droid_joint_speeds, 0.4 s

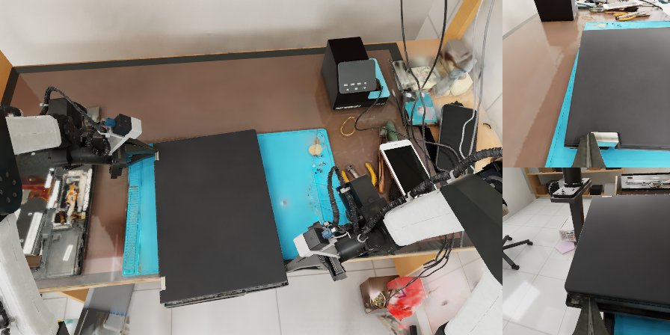R joints 24 107 30 4 -69 -69, 162 -67 28, -28 89 -35, 96 28 -5, 0. L joints 8 130 78 -31 67 85, 422 213 37, 18 -91 -38, -98 -17 -4, 0. Camera -3 13 718, 49 -2 -87, -4 -100 0

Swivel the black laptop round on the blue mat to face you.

[0.23, 0.00, -0.17, 0.73, 0.16, 0.62, 1.00, -0.11, 0.19, 0.35, -0.27, 0.02, 0.12, 1.00]
